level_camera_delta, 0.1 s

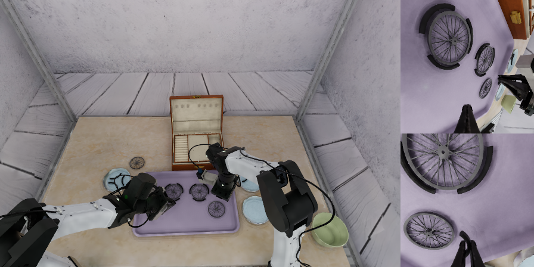R 97 836 417, 1 100 -1, 49 0 87, 7. L -92 806 374, 62 69 37, 59 -72 36, 0. Camera 869, 1 75 66, 100 -1 0

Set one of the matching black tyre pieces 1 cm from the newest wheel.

R498499500500499501496 L500500500
